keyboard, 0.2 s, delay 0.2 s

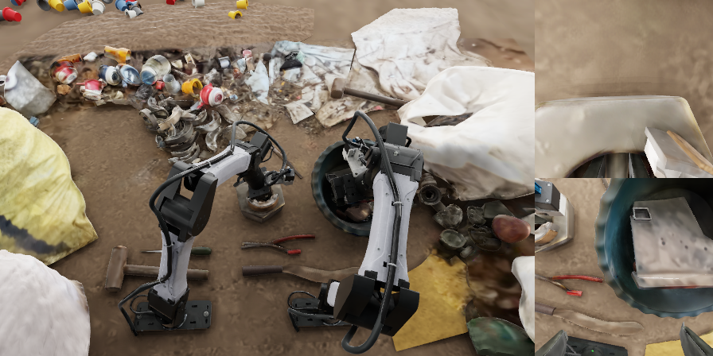R 227 656 390, -9 94 32, 97 1 24, 91. L 16 860 497, 36 93 -3, 13 -8 -99, 18. Camera 901, 2 83 55, 100 -2 0

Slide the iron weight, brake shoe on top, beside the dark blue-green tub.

L> d3 f1 x18
